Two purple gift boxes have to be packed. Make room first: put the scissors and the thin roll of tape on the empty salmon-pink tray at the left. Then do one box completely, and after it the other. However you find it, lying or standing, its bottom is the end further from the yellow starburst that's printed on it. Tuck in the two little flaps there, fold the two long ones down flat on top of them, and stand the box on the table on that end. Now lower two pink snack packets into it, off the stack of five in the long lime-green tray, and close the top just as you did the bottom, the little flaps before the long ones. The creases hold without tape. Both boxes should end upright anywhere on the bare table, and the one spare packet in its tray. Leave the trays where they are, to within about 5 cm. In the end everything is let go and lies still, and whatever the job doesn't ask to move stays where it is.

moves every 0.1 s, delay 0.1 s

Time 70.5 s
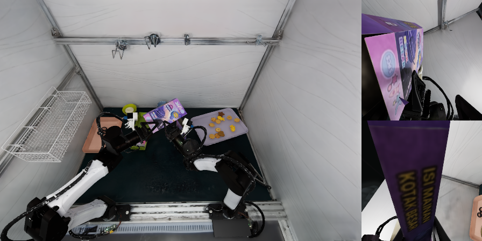C551 R483651370436462567489591541027 L477644359580502560525408469087

L510488507
R498501498 L507489503
R495501496500497499500 L493493490501505500500
R495501495500496499500 L482496479500509500500
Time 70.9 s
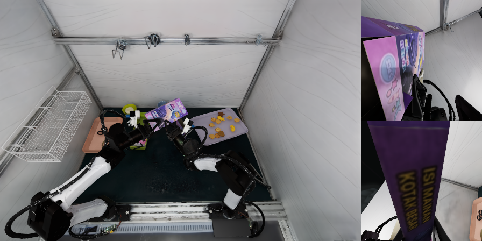C551 R484651372438462569489591541027 L479644362579503561526408470087

R495501495500496499500 L480498475500510500500
R498501498 L472494483500509500500
R503502503 L470491494499507500500
R504502505 L464491505497506501500
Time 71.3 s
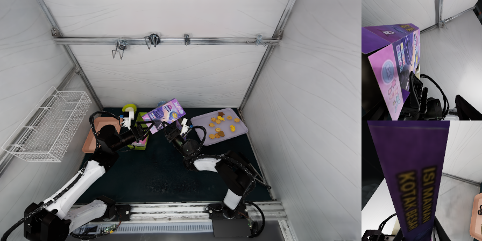C551 R481651369434462565488590541027 L472642358582501557524409467087

R505501505 L477490501498506501500
R504501504 L483482505499505500500
R503501503 L486481512500503500500
R503500502 L480478522500501500500
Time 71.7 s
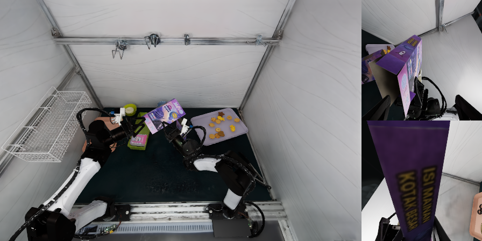C551 R481652369434463565488591540027 L462639362582501557523408468087

R503500502 L482482519
R502500502 L488482519500498500500
R502500501 L494481520500497500500
L505481523501497500500
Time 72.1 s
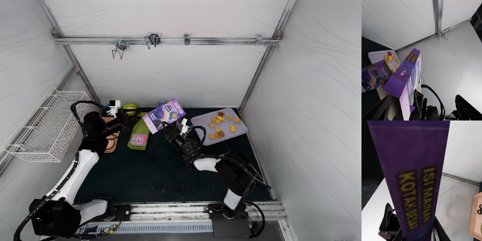C551 R482652370434463565488591540027 L457634370581500559524408468087

L514483524502496500500
L519500508501497500500
L521512492
L515515488501499500500
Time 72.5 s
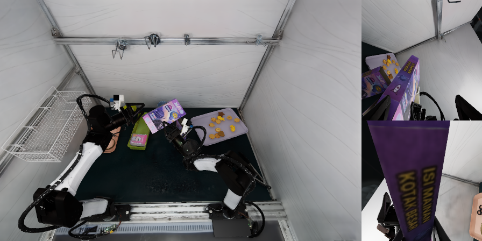C551 R482652370435463566488591540027 L462633375580500560524409468087

L510512488500499500500
L510501494
L509495498502498500500
L513491502503499499500
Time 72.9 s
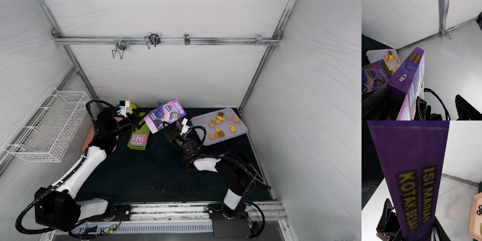C551 R482652370435463566489591540026 L467639373580503559525408470087

L516491505502500500500
L511491506
R499499498 L506490505
R497499496 L493492489503501499500
